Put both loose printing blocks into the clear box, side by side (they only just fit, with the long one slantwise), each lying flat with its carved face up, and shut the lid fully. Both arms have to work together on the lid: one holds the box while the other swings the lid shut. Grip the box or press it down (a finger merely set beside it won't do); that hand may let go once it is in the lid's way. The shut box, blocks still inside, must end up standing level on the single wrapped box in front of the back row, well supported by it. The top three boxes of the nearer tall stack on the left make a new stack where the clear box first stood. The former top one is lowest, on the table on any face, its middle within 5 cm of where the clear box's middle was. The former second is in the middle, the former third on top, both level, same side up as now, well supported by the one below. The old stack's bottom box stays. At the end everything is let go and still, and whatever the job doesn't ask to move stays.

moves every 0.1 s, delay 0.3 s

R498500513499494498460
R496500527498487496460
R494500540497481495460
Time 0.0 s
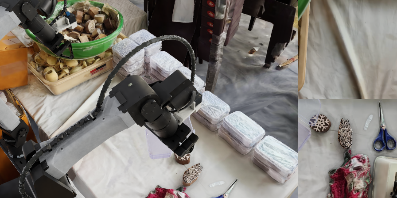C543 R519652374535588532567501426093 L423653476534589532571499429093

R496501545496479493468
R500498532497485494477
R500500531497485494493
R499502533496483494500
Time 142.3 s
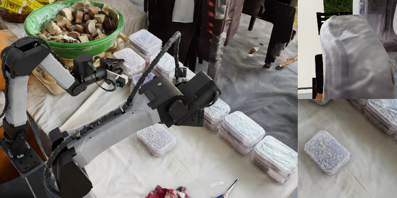C543 R520649397506571570600500491093 L473688504576509564493600494040

L504474474503494494500
L503473475503494493500
L504472473503494493500
L506471468502493493500
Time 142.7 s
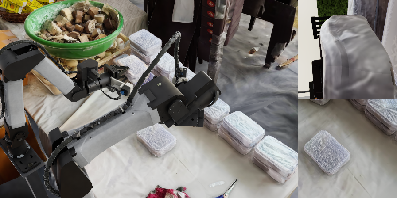C543 R520649397506571570600500491093 L478688492576514564488599493040

L506470473502495492500
L505473474501494492500
L505475475500493491500
L507475470499492491500
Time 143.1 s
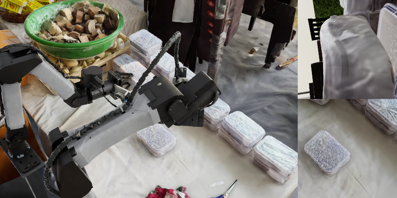C543 R520649397506571570600500491093 L484688479575517563484598493040

L507472475500494490500
L508472476499494490500
L509471477499493489500
L512472473498492490500
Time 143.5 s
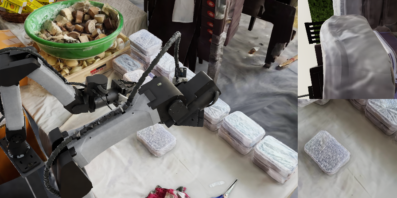C543 R520649397506571570600500491093 L487691468574521563479597493040

L511474477498493489500
L511480477496493491500
L511487477495492493500
L513493472495492495500
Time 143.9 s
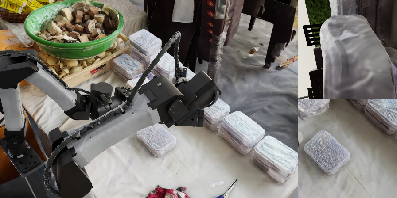C543 R520649397506571570600500491093 L492690457574522564478597492040

L511493477496493494500
L510494477495493494500
L511494477495492494500
L514494472494491495500
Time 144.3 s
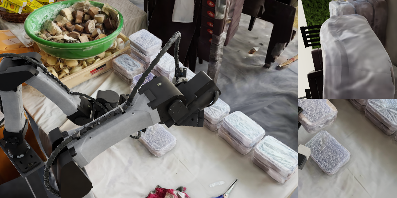C543 R520649397506571570600500491093 L496691447573525564475596490040

L512492476495493494500
L509496479495493494500
L506498486496492494500
L507499488496492494500
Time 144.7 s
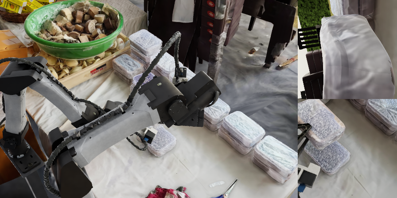C543 R520649397506571570600500491093 L501694436571530564472595487040

L506496489496492494500
L506493489496493493500
L504492495497493492500
L502493500498493491500
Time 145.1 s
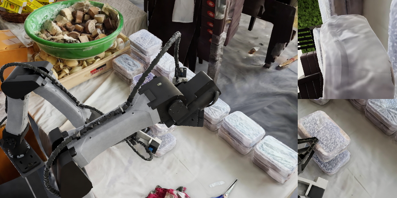C543 R520649397506571570600500491093 L503699431569534565469594484040

L501495502498494491500
L502494502498494491500
L502493501498495491500
L502492501498495490500
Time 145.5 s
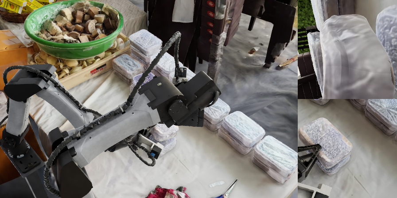C543 R520649397506571570600500491093 L503701429567535565468593482040

L502489501499495490500
L502487502499495489500
L502486502499495489500
L502485502499495490500
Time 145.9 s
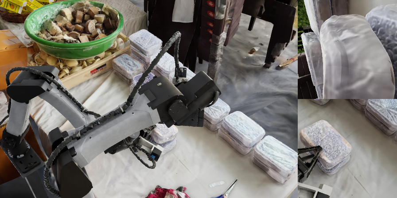C543 R520649397506571570600500491093 L504704429567536565467593482040

L501486503499495490500
L501486503499495491500
L501488502499495492500
L500491501499497494500
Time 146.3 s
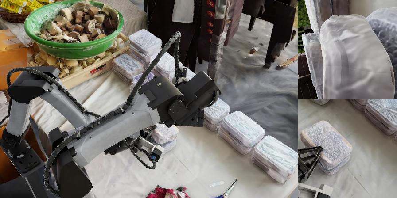C543 R520649397506571570600500491093 L504703429567535565469593482040

L501493501499498496500
L501496500
L501498500
hold
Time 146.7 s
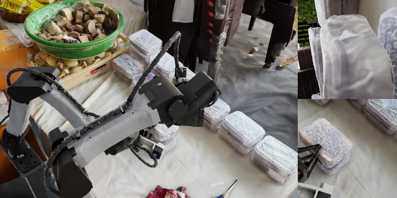C543 R520649397506571570600500491093 L504701429567531568476595480040

hold
hold
hold
hold
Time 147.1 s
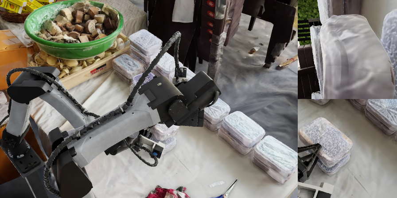C543 R520649397506571570600500491093 L504700429567530568477595480040

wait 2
L500503499
L499508498
L498509498
L498512498
L498514498
L497515498
L497516499
L496517499
L496517500
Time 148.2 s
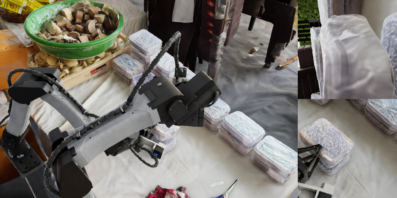C543 R520649397506571570600500491093 L505702429567530568477595480040

L495515500
L494513500
L494511500
L494511500
